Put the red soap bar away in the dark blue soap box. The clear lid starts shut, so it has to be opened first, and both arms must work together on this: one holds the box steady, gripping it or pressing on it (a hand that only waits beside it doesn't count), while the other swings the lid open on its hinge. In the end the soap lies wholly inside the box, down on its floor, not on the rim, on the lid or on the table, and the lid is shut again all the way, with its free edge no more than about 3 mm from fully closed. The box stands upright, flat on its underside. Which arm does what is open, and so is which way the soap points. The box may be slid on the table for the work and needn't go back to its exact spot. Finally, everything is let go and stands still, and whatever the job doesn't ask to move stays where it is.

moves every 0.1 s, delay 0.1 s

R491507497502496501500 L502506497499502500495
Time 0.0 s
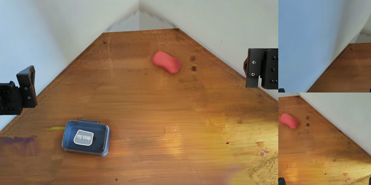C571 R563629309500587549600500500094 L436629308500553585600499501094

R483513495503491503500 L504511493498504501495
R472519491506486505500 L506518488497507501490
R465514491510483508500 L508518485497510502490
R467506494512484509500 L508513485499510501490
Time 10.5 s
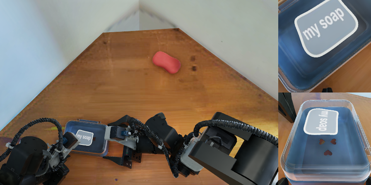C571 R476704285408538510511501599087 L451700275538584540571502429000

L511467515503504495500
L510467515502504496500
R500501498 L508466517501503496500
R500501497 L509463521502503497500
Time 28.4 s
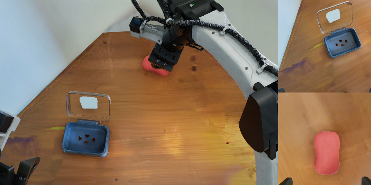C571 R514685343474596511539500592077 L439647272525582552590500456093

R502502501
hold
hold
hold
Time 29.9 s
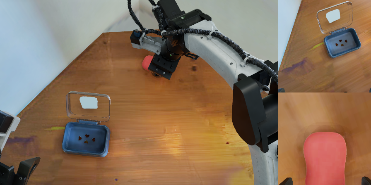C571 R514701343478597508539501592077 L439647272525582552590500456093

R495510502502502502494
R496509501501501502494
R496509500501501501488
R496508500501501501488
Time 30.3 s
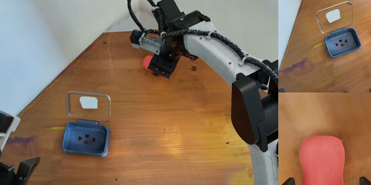C571 R514702343477597509539500592068 L439647272525582552590500456093

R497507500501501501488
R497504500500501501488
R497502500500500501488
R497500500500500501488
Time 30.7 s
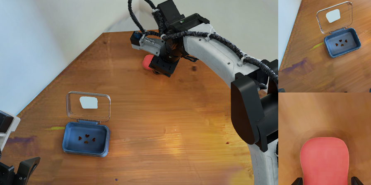C571 R514703343477597510541500591050 L439647272525582552590500456093

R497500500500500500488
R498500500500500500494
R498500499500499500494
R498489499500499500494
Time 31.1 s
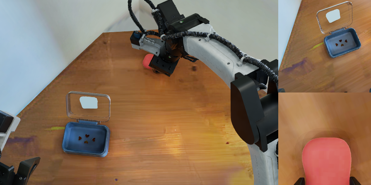C571 R514703344477597510541500591050 L439647272525582552590500456093

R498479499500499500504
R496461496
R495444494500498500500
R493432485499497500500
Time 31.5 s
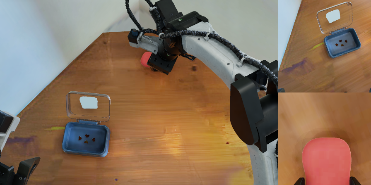C571 R511698345476596511540499592050 L439647272525582552590500456093

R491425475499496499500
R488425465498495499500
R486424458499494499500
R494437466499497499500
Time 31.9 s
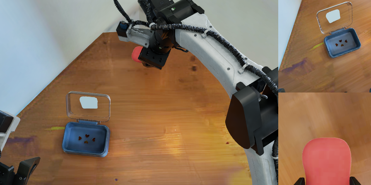C571 R503684339475597509534500594050 L439647272525582552590500456094

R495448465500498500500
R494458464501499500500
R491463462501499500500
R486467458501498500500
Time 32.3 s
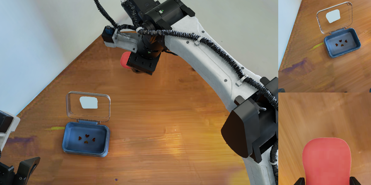C571 R497678332475597507530501595050 L439647272525582552590500456094

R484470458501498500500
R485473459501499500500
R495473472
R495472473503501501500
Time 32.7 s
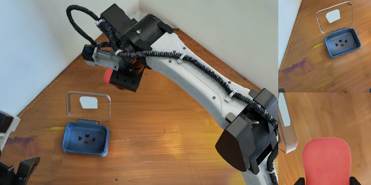C571 R486678318476597503524503597050 L439647272525582552590500456094

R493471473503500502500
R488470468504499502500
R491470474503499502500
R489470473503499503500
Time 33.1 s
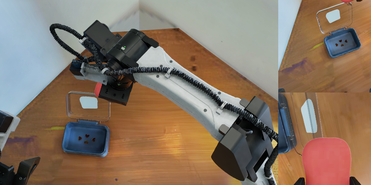C571 R480678309477597502522503598050 L439647272525582552590500456094

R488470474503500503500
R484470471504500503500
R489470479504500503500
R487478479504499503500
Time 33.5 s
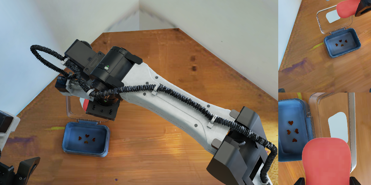C571 R473677300477597502519502598050 L439647272525582552590500456094

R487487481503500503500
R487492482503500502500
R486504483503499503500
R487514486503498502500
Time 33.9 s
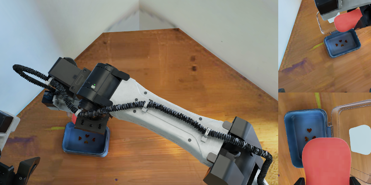C571 R468677292476597502516502599050 L439647272525582552590500456094

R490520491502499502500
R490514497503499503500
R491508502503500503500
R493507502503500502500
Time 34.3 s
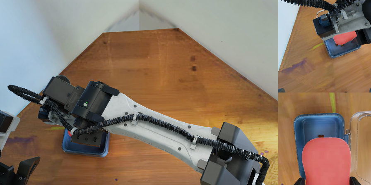C571 R465685288476597501513502599050 L439647272525582552590500456094

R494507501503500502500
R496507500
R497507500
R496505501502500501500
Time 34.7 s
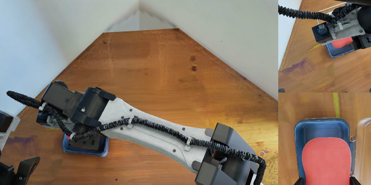C571 R464688287475597502512501599050 L439647272525582552590500456094

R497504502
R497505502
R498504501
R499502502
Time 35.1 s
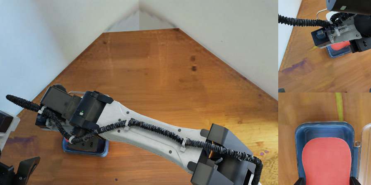C571 R462690286475597502512501599050 L439647272525582552590500456094

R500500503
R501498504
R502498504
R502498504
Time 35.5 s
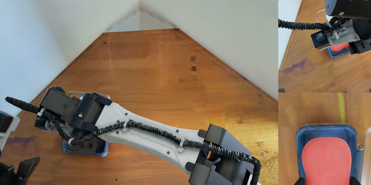C571 R462691286475597502512501599050 L439647272525582552590500456094

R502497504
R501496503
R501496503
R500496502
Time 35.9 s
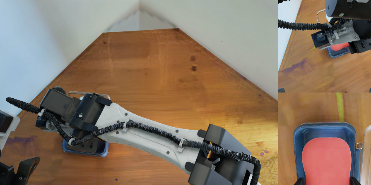C571 R462692286475597503512500599050 L439647272525582552590500456094

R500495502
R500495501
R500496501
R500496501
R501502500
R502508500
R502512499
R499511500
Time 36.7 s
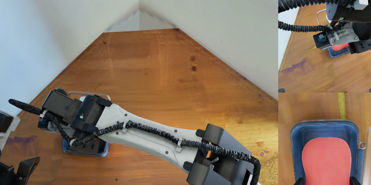C571 R464695286477597502512501599050 L439647272525582552590500456094

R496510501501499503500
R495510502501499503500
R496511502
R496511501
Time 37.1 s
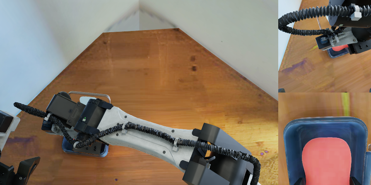C571 R464699286476597503512500599050 L439647272525582552590500456094

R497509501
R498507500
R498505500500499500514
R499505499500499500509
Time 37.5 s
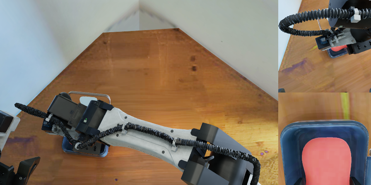C571 R463700286474597504512500599053 L439647272525582552590500456094

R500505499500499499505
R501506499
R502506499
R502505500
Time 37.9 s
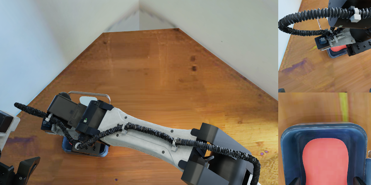C571 R462700287474596504512499599059 L439647272525582552590500456094

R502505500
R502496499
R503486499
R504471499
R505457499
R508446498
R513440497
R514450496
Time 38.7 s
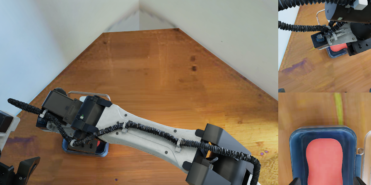C571 R462692287474597504512500599059 L439647272525582552590500456094

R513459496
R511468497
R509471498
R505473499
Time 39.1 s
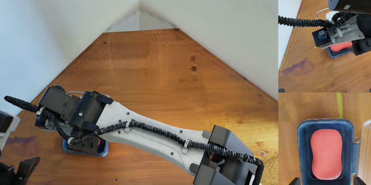C571 R464686286477597503512500599059 L439647272525582552590500456094

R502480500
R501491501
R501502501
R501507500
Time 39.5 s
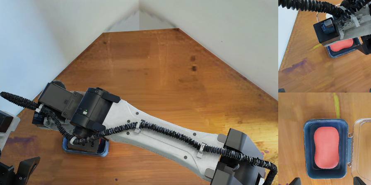C571 R464680286474596504511499599059 L439647272525582552590500456094

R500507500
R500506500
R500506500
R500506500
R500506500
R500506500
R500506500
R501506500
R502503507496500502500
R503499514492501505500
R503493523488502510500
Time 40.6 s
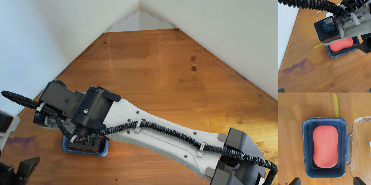C571 R466680288474596503513500599059 L439647272525582552590500456094

R501487526484501514500
R497483524482500518500
R493481522481499520500
R489486523481498522500
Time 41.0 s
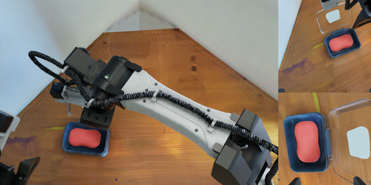C571 R471678300464593492519516597059 L439647272525582552590500456094

R486494526481497523500
R485507524482497522500
R483514523483497521500
R475515510488496518500
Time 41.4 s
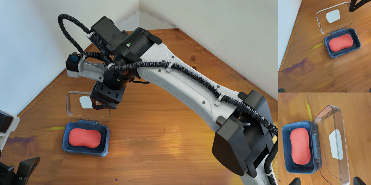C571 R473681310450584479520535592059 L439647272525582552590500456094

R468514499493496516500
R466509493497496513500
R466508489498496511500
R472501479500496508500
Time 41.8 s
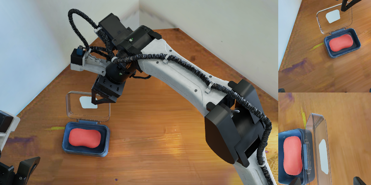C571 R469685313443579476516539591059 L439647272525582552590500456094

R478494472502497506500
R483486469508498504494
R485471472515499505494
R483458477524500508488
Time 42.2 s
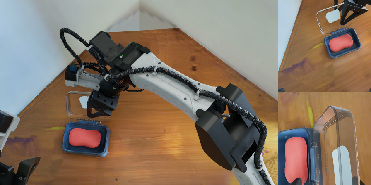C571 R467691304447581474514539591055 L439647272525582552590500456094

R482456480529500509488
R482466479531501508493
R482476479531501507500
R483487491531502507500
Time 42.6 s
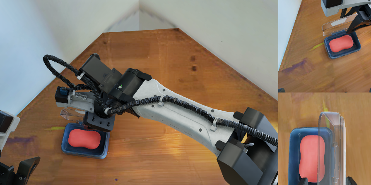C571 R466685294449586492510516598043 L439647272525582552590500456094

R484491504531502507500
R484492508531503508512
R485495503530502508512
R485493497528501508517
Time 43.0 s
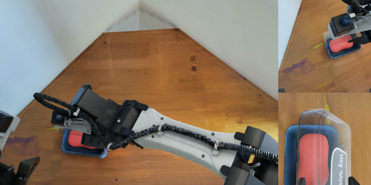C571 R465690290452587513510490599051 L439647272525582552590500456094

R484488494526500509511
R486491494521500509511
R488493496517501510506
R488498492511500509505
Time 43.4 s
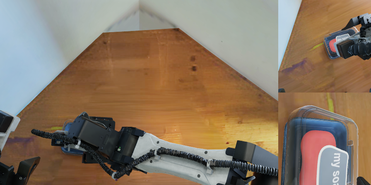C571 R465695286452582532508468594069 L439647272525582552590500456094

R489502488507500508500
R490491488504500507500
R493480488502500506500
R506468486496500505523
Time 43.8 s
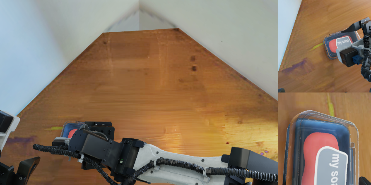C571 R464695285450579537509462592071 L439647272525582552590500456094

R518457485492500506523
R532449483487500506512
R539447482483500506500
R539454484482500505500
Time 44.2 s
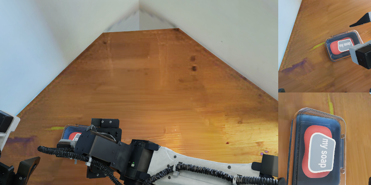C571 R472683281448579532509468594093 L439647272525582552590500456094

R538463484481500504500
R525479483485499502500
R513490484489498501500
R504496486493498502500
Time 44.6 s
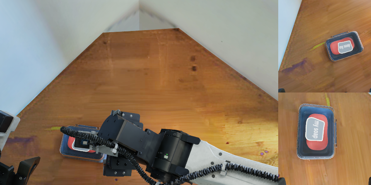C571 R481675280447582523511479597093 L439647272525582552590500456094

R500495489495499503500
R498493492496500504500
R497491493496500504500
R497491494497500504500
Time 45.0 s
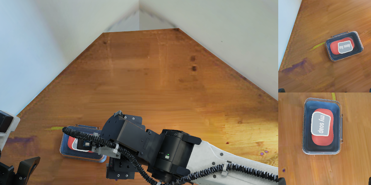C571 R482676278448583521511483598093 L439647272525582552590500456094

R497491496499500504500
R498493498500500503500
R499496500
hold
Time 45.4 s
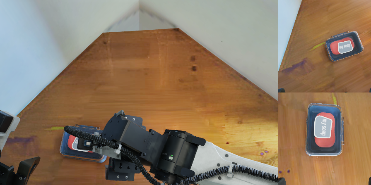C571 R482673277445581520512484598093 L439647272525582552590500456094

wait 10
R498500501
hold
hold
hold
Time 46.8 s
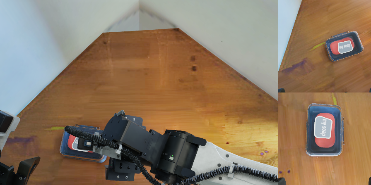C571 R481673277445581520512484598093 L439647272525582552590500456094

hold
hold
hold
hold
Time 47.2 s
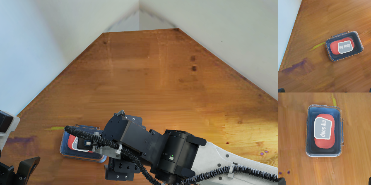C571 R481673277445581520512484598093 L439647272525582552590500456094

hold
hold
hold
hold
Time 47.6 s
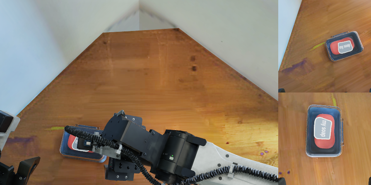C571 R481673277445581520512484598093 L439647272525582552590500456094

done
